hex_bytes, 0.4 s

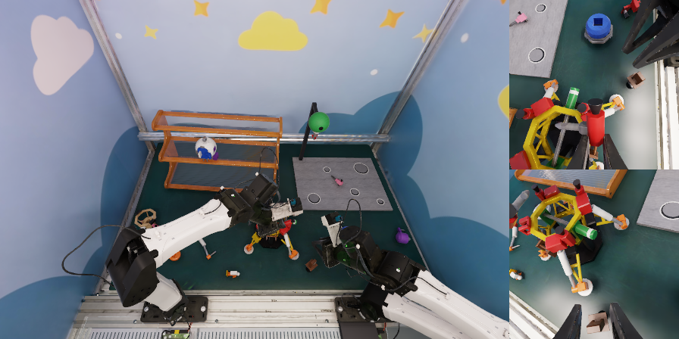R 222 732 303, -45 68 58, 88 23 41, 26. L 100 688 347, 64 76 12, 14 4 -99, 15. Camera 882, 2 77 64, 100 -2 0

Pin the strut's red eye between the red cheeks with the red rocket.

B706E174A95E959A17B779B95FA75F93FA384D5FFF
